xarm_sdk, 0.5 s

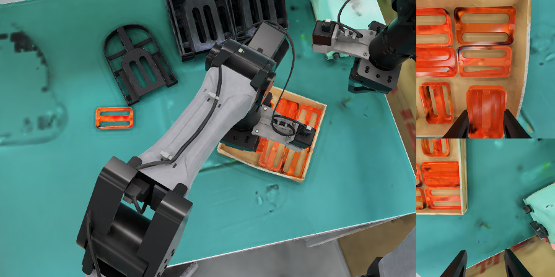R 364 -293 100, 7 15 -99, 85 -53 -2, 45. L 312 -89 53, -9 -14 -99, -84 54 0, 40. Camera 81 31 822, 30 -6 -95, -21 -98 0
right.set_servo_cartesian([364.3, -293.3, 100.1, -178.9, -9.5, 58.0])
right.set_gripper_position(416)
left.set_servo_cartesian([311.8, -89.0, 53.2, 179.9, -9.6, -122.5])
left.set_gripper_position(366)

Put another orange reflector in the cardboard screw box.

right.set_gripper_position(408)
left.set_servo_cartesian([311.5, -91.1, 45.3, 179.4, -9.4, -122.4])
left.set_gripper_position(263)
